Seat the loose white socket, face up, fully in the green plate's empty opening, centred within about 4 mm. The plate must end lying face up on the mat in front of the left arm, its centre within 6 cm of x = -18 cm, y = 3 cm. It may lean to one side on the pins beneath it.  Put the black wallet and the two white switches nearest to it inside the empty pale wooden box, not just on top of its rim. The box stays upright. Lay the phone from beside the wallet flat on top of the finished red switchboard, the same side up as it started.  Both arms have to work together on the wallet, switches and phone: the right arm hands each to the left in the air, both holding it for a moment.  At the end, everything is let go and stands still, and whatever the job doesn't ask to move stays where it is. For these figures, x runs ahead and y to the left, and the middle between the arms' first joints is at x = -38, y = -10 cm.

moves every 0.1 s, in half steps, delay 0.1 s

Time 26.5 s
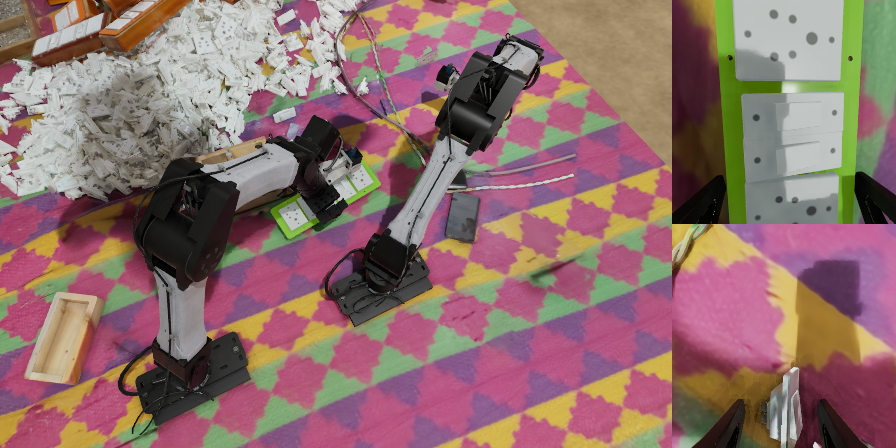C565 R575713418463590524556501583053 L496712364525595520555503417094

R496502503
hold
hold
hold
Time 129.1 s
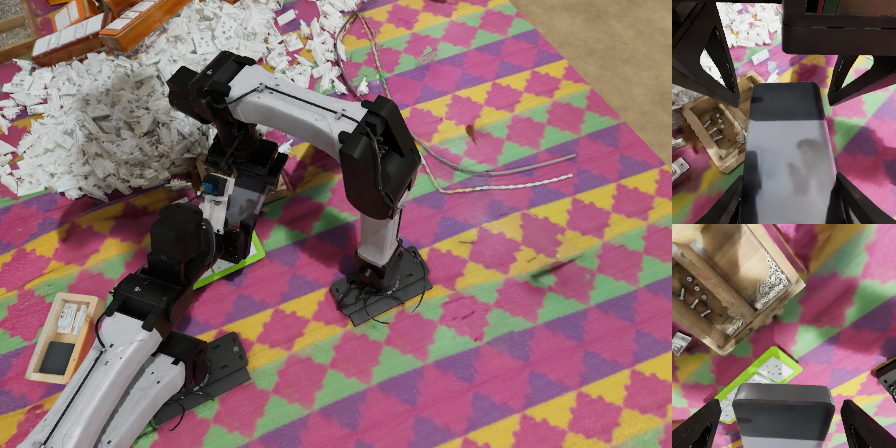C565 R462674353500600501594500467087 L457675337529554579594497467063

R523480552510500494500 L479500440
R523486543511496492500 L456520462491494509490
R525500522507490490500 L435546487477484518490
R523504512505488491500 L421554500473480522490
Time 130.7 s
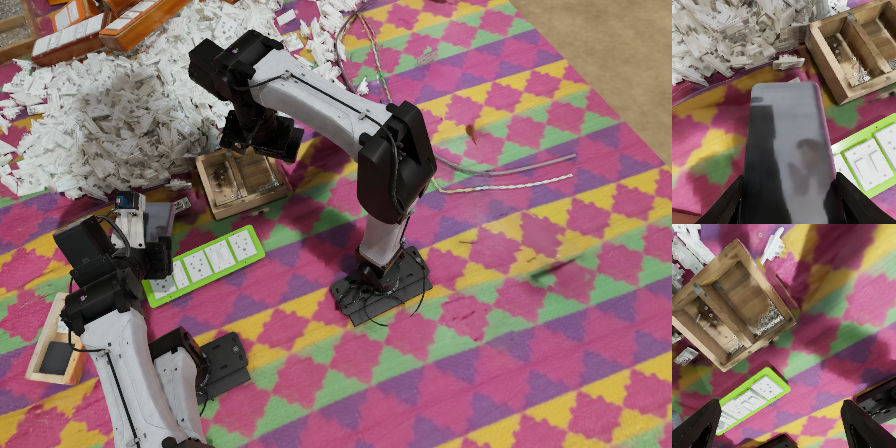C565 R470668362499599513597504476087 L414683325490573567599509505063

R518500514509492496500 L465504476496502495490
R517502515509492496500 L462504469497500492490
R520502514510492494500 L446504461497494492490
R516504513509494496500 L464502473499500493490
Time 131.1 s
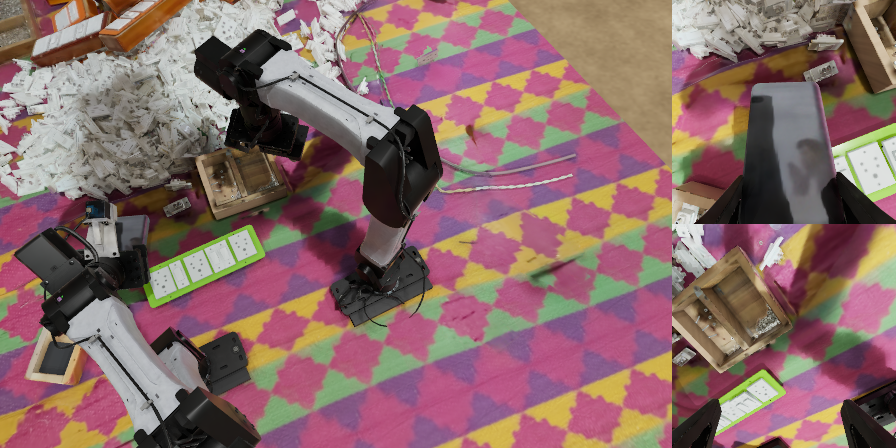C565 R472667363499599516598505479087 L404684320484577562599508515063

R515502514509492496500 L472502472502502492490
R517502515509492496500 L469500464505498491490
R519502516510492494500 L457498453505492489490
R517502515507494495500 L471498469506498492490
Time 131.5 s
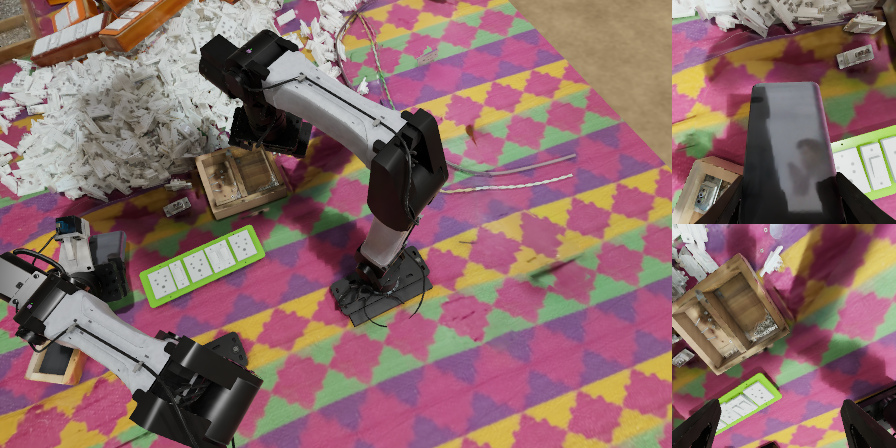C565 R473667364498598519598505482087 L394687312481579558597506524063

R517502515507492495500 L478498469509500491490
R517502515510492494500 L477498461511498492490
R519500516510492494500 L466498449513490491490
R516502513509494496500 L477496466513496493490
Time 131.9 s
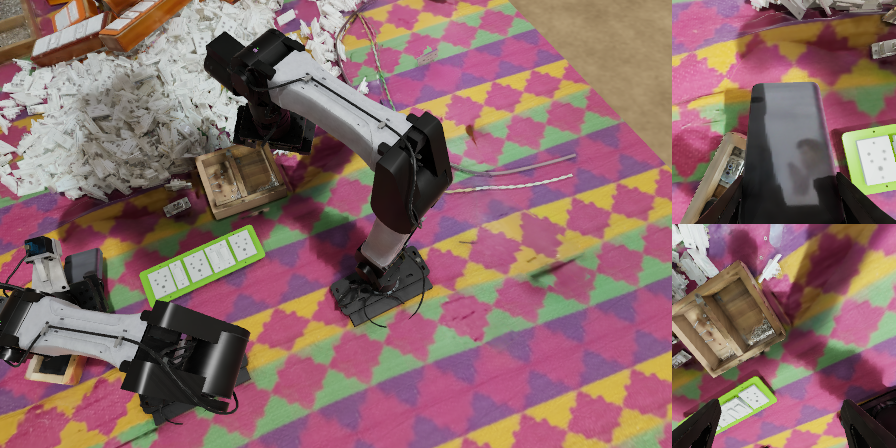C565 R475666365498598521599505485087 L386688303477580556594504533063

R515502514509494496500 L483494467516498495490
R517502515510492494500 L482492460518496496490
R516500517510492494500 L474492446521488495490
R514502516510494494500 L484492465518494496490
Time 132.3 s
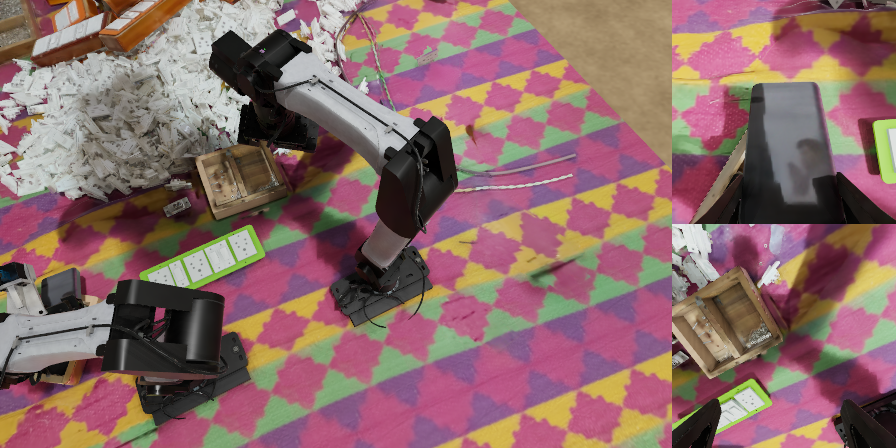C565 R477665366498597524599505488087 L379688293473579555591502542063

R514502516510494494500 L490492468521494497490
R517502515510492494500 L490490459523492498490
R518500518510492494500 L483492442525484499490
R516502517508494493500 L490490463522492500490
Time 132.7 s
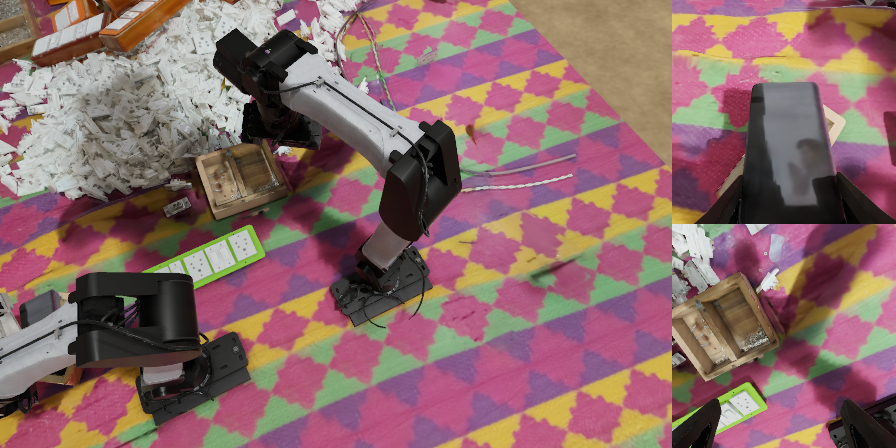C565 R478664367498596527599505491087 L374689283467577555586500552063

R514502516508494493500 L495488466523492503490
R514502516510494494500 L496486460526490506490
R518500518510492494500 L492486440529482506490
R515500514509494496500 L497488462524488506490
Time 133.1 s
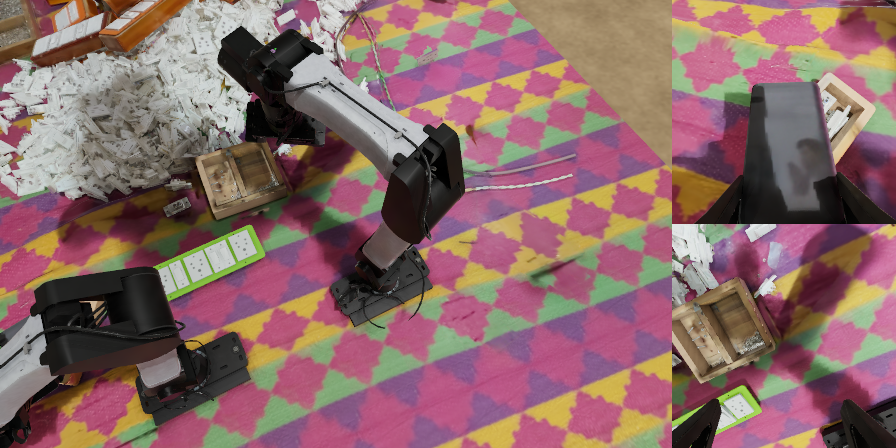C565 R480664368498596529600504493087 L372689273461574554581500559063

R514500516510494494500 L500484464525488508490
R514502516510492494500 L503484459526486511490
R516502517511494492500 L500484446528480512490
R514502516510494494500 L501486462526486511490
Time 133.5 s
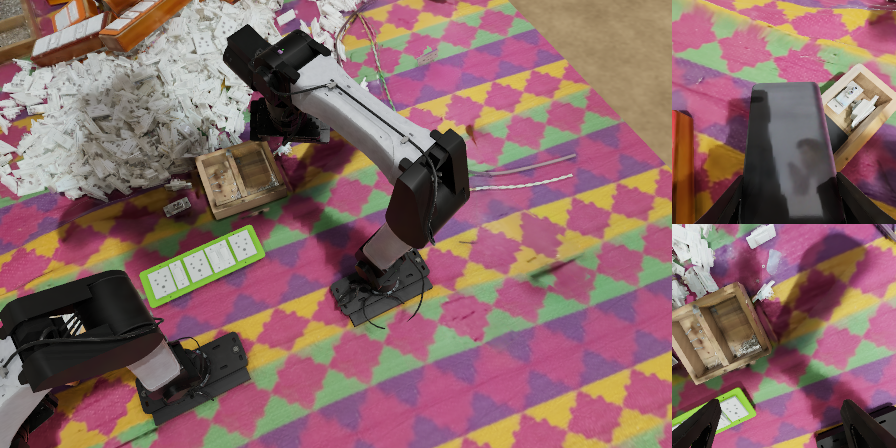C565 R482663369498595532600503496087 L370690260451570551572500569063

R511502517510494494500 L503482477524490515490
R511502517507496495500 L504480484522492514490
R511502517507496495500 L505482482522490514490
R511504514507496495500 L504482488520492513490
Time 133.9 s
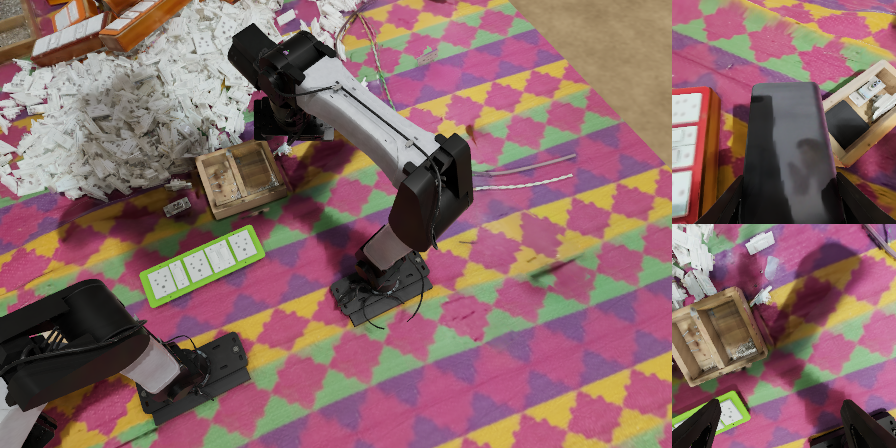C565 R483662370498594534600502499087 L371690251444567549566501575063

R509504513507496495500 L503484495521494511490
R507504513507498495500 L501482498521494511490
R507504513507498495500 L500482500520494510490
R507504513505498496500 L500482500520494510490
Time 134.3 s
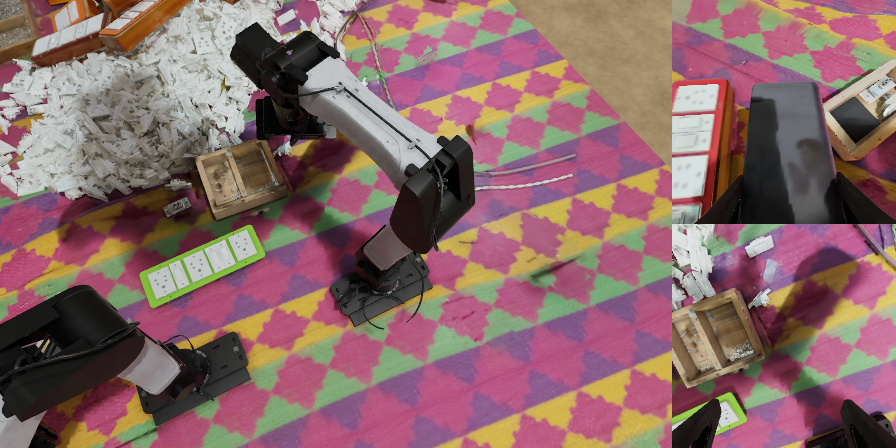C565 R484662371498593536600502500087 L371690247440565547562501578063

R507504513505498496500 L500484500520494510490
R505504512505498496500 L500484500520496510490
R503504511505498496500 L499484506520498510490
R503504511506500496500 L498484513518500509490
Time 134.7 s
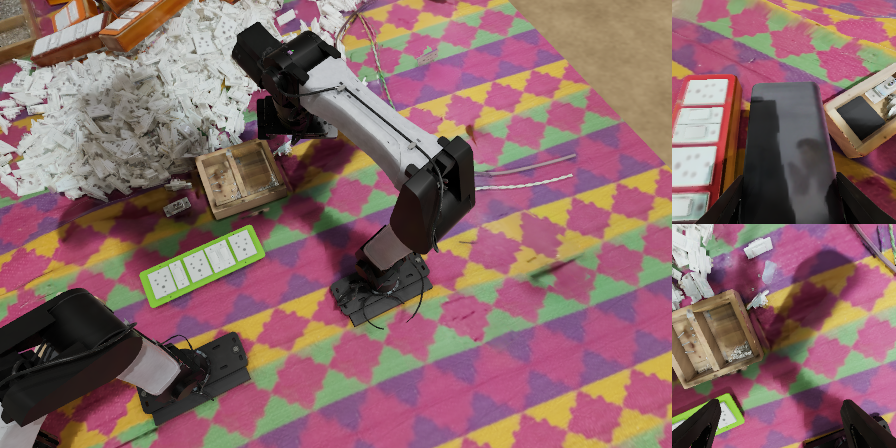C565 R485662371499593536600501501087 L372690244438563546560501580063

R503504511 L498484517518500509490
R503504508 L500484518519500507490
R502500505 L500484518519500507490
L500484518519500507490
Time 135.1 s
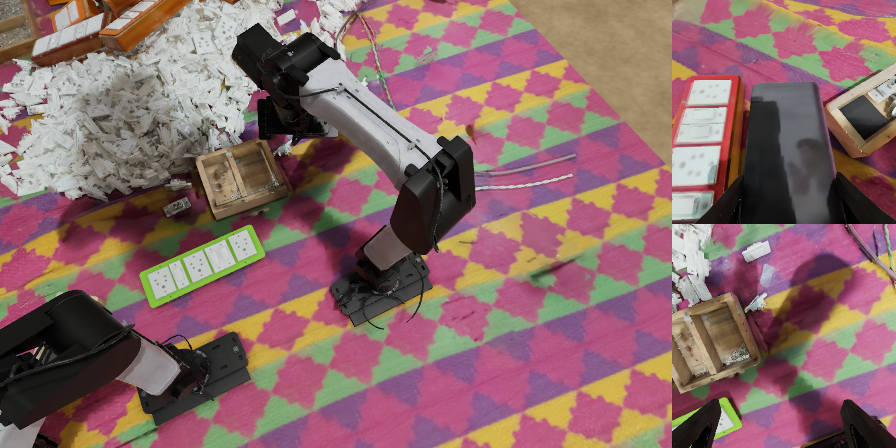C565 R485662372500593538600500501087 L371690244437563546560502580063

L500486518517500506490
L499488515513500505490
L499492511510500503490
L502496505506500501490
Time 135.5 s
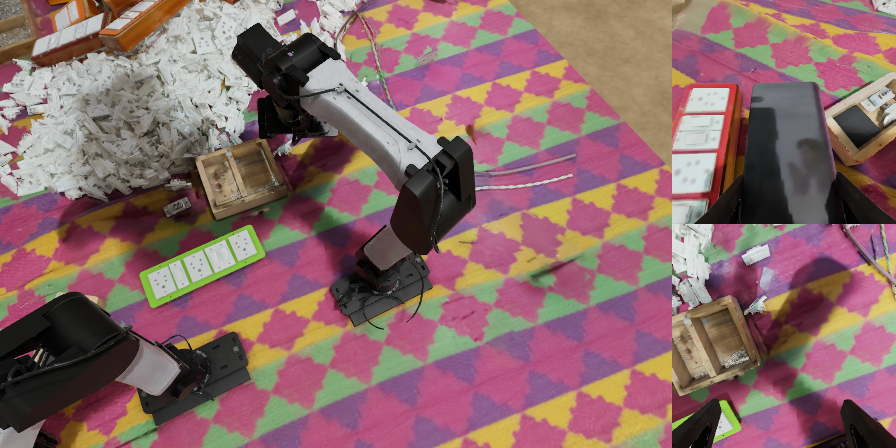C565 R485662372500592539600499501087 L371688245435558549560499580063

hold
hold
hold
hold
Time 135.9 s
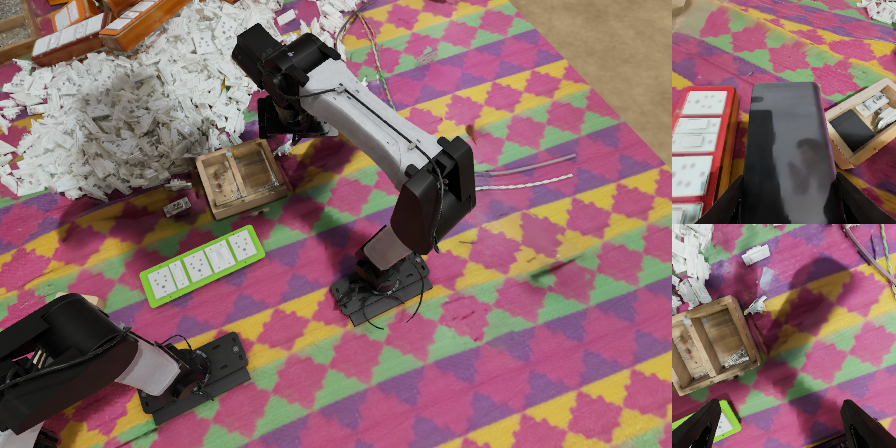C565 R485662372500592539600499501087 L371688246435557551560497580063

L484506474
L468510448
L457516426
L470514444
L471512447496500503490
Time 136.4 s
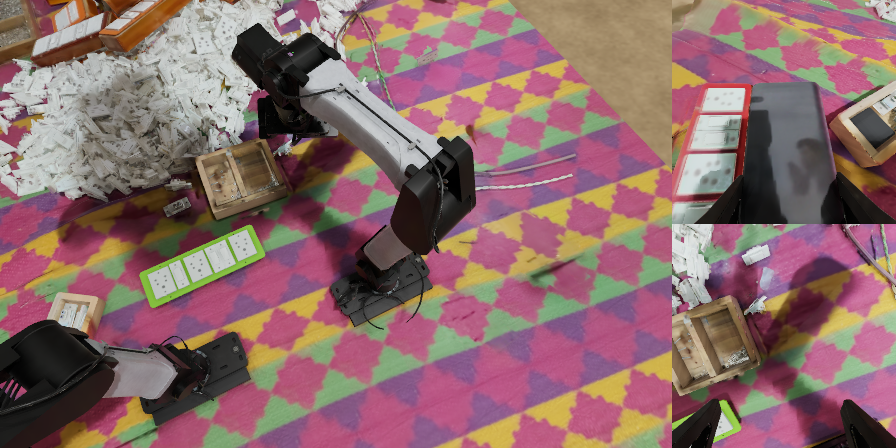C565 R485662372500592539600499501087 L366689238435556551560496580063

L468512443
L459516430
L471514447
L481524463
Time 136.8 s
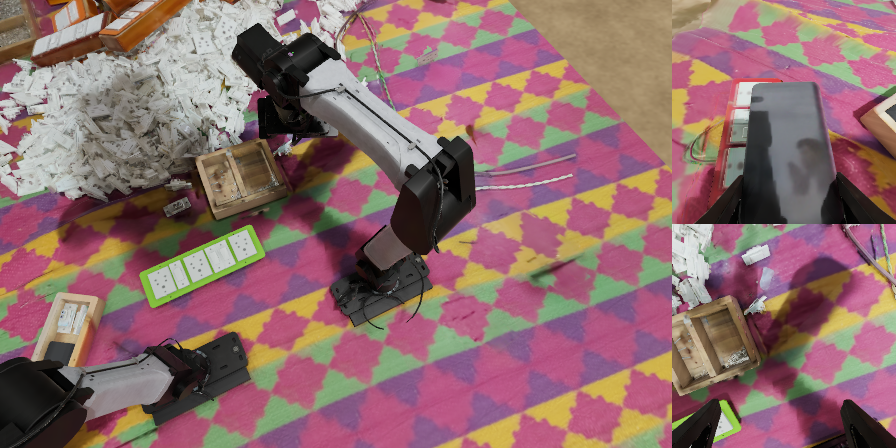C565 R485662372500592539600499501087 L360691228434556550560498580063

L486528475
L484534474500502500490
L486532475
L487526478
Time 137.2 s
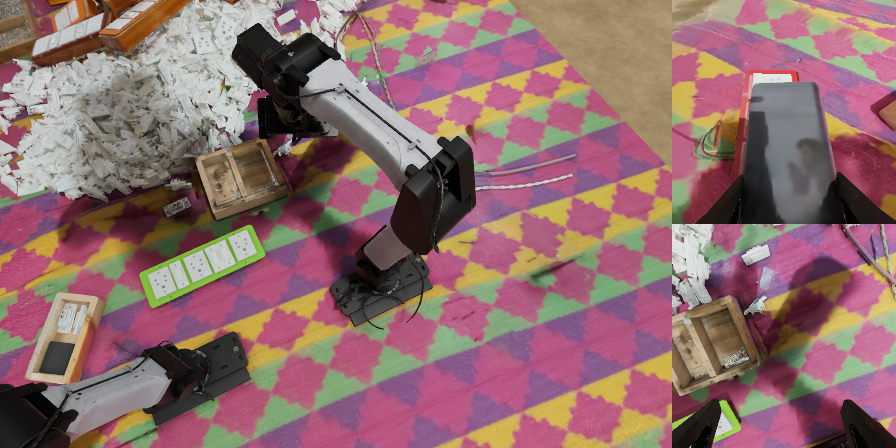C565 R485662372500592539600499501087 L358695223435556551560497580063

L489520478
L490516484
L495518488
L496520494
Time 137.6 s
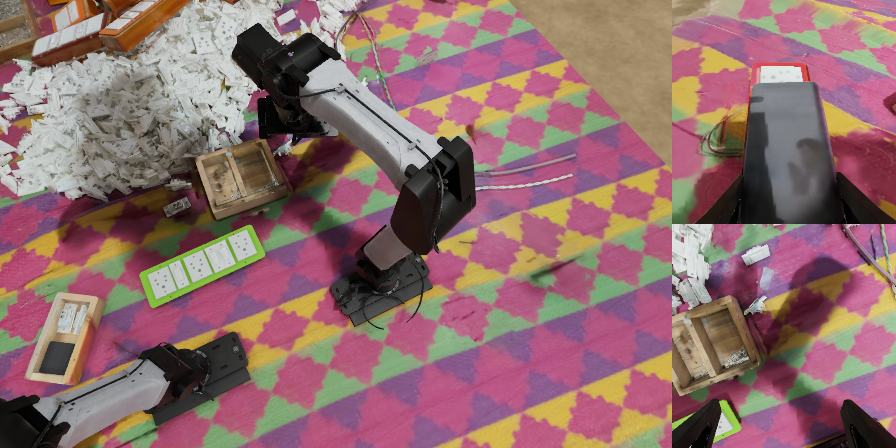C565 R485662372500592539600499501087 L356698221435556551560498580063

L498522495
L499524497
L501522498
L502518501
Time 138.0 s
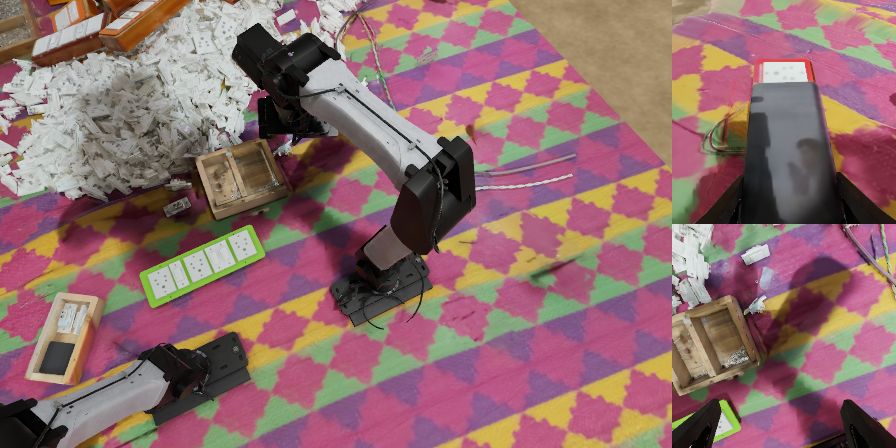C565 R485662372500592539600499501087 L356700220435556550560499580063

L503514504
L503514504
L504514505
L504512505
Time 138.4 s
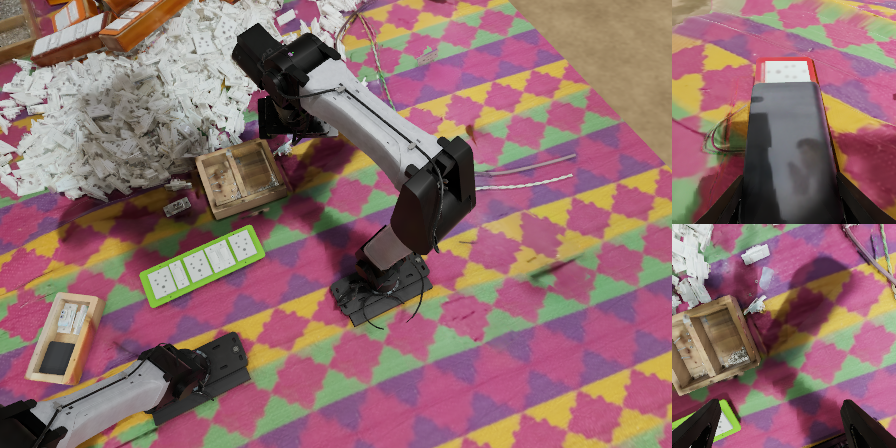C565 R485662372500592539600499501087 L355700219434556550560500580063

L504512505
L503508504
L502504501
hold
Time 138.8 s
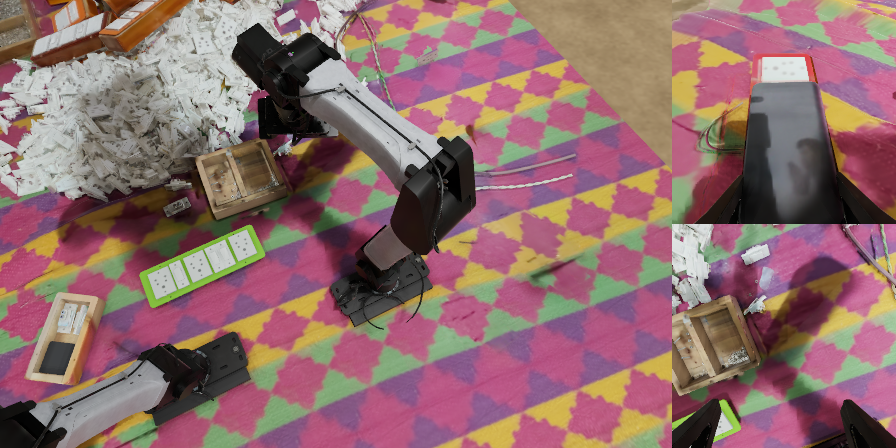C565 R485662372500592539600499501087 L356702220435556550560499580063

hold
hold
L500500500500500500521
L500500500500500500521
L500500500500500500516
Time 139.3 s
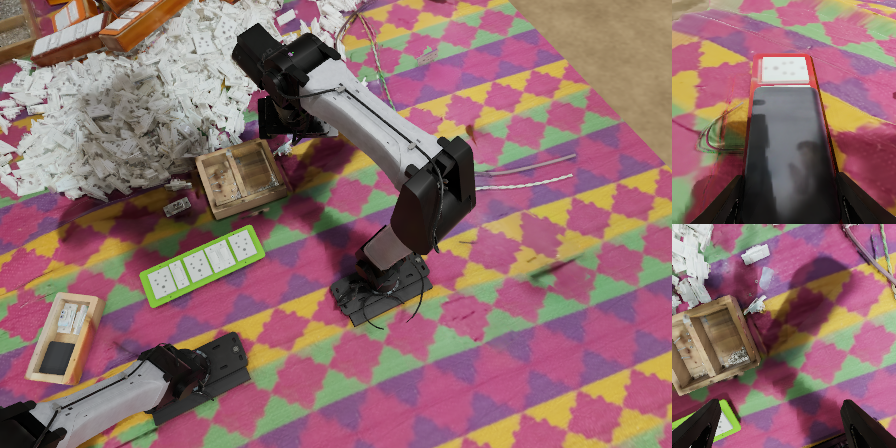C565 R485662372500592539600499501087 L356702220434556550560499580075

hold
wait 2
L510478494
L517454489
L528424481
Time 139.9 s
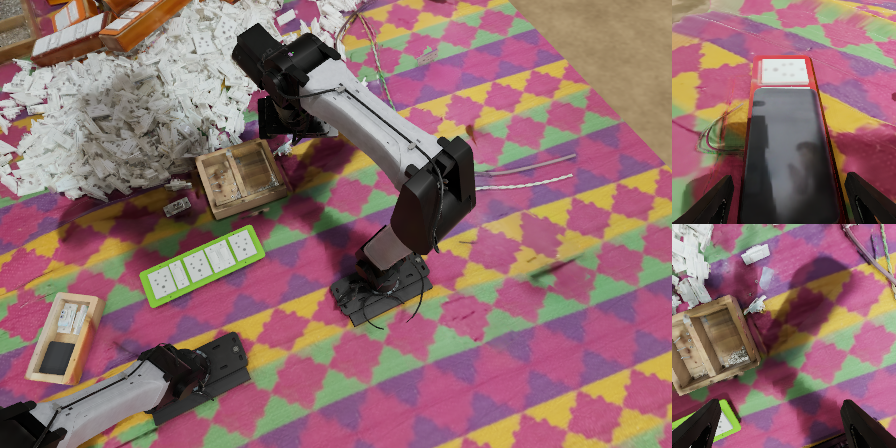C565 R485662372500592538600499501087 L356701220434556551560499580083

L531400475
L535386480
L540380487
L530410502
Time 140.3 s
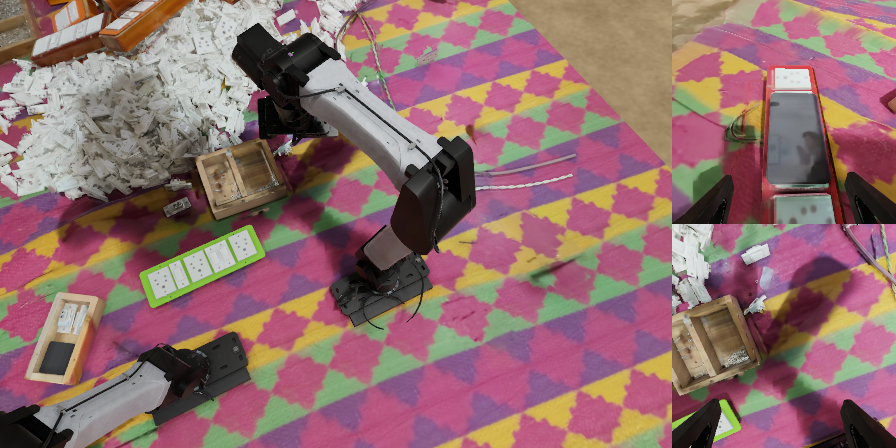C565 R485662372500592538600499501087 L360690213433555549559499581083

L522442514
L514470521503504495500
L510478516
L506478510
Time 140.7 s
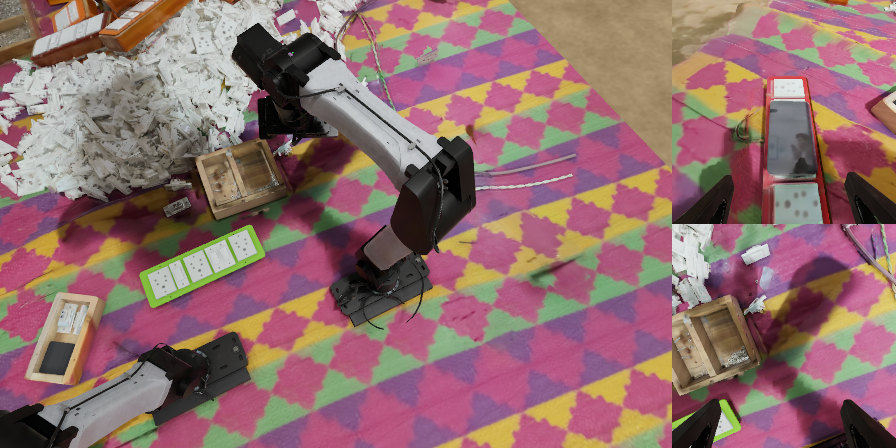C565 R485662372500592538600499501087 L362683213433554551559498581083

L505480507495502497500
L504480505494502499500
L504484502494502499500
L502492501
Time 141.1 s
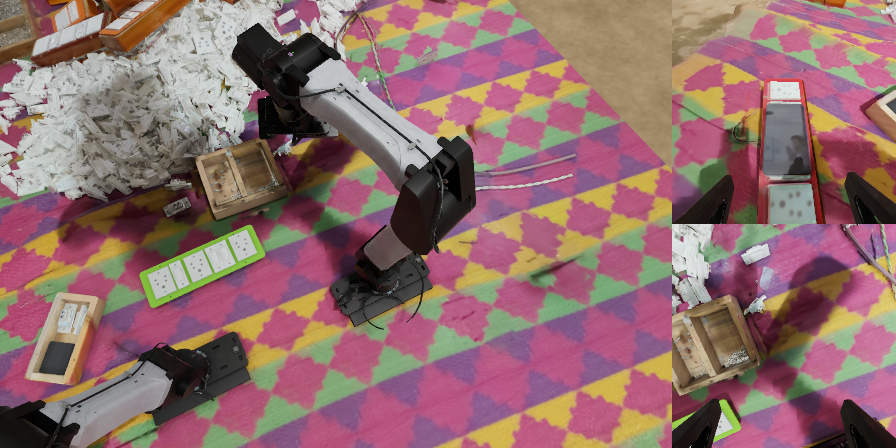C565 R485662372500592538600499501087 L363681214433555551560498580083

hold
L500506500
L500504500
hold
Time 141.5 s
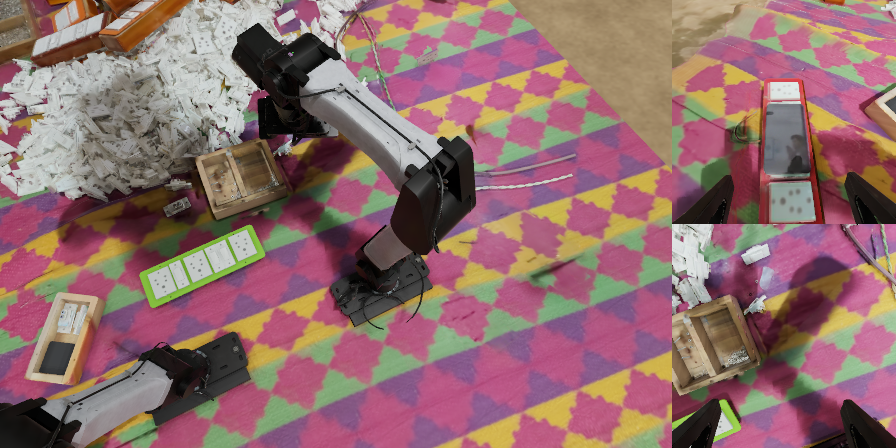C565 R485662372500592538600499501087 L363680214434556550560499580083

hold
hold
hold
hold
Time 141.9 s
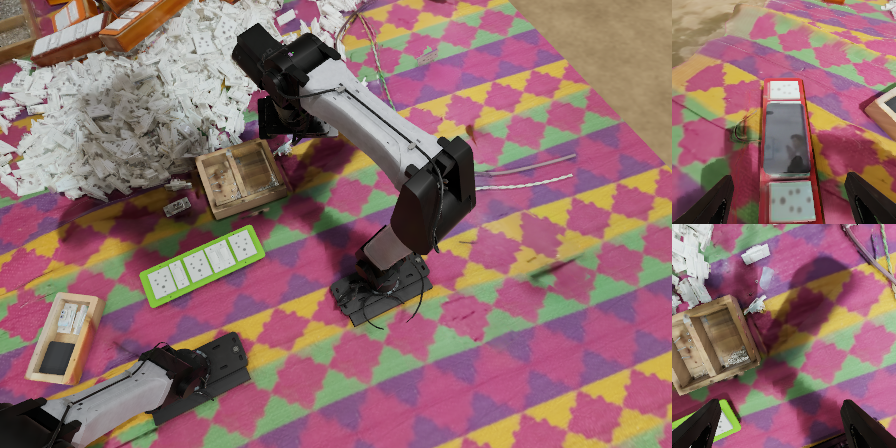C565 R485662372500592538600499501087 L363680214434556550560499580083

hold
hold
hold
hold
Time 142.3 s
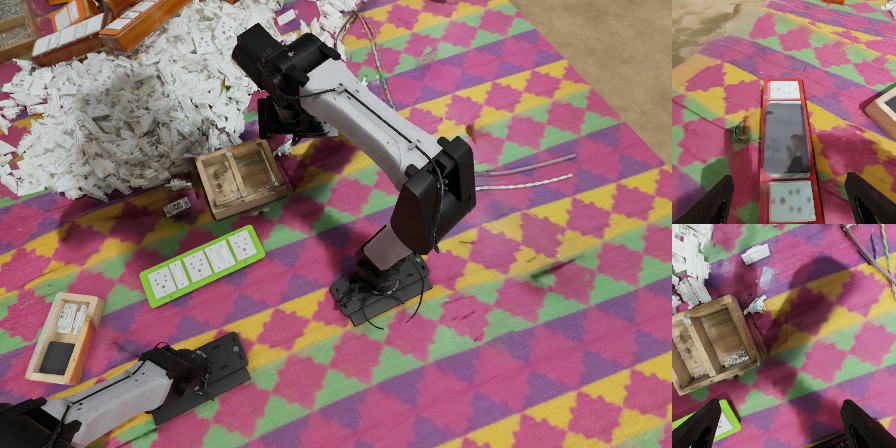C565 R485662372500592538600499501087 L363680214434556550560499580083

hold
hold
hold
hold
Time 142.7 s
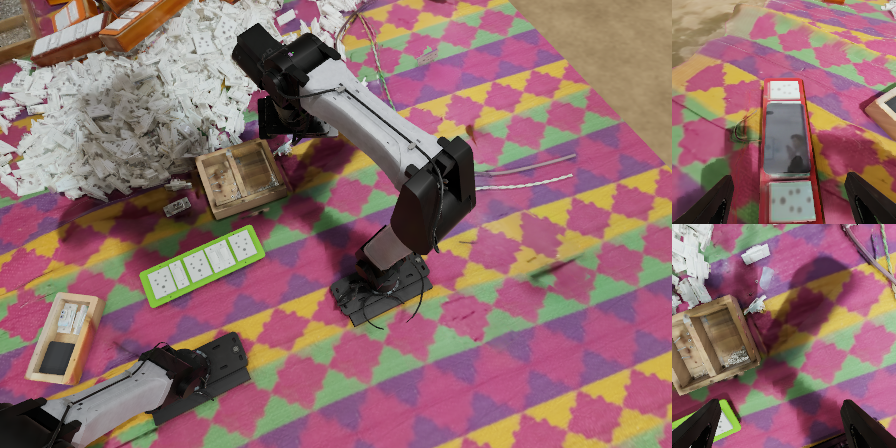C565 R485662372500592538600499501087 L363680214434556550560499580083

done
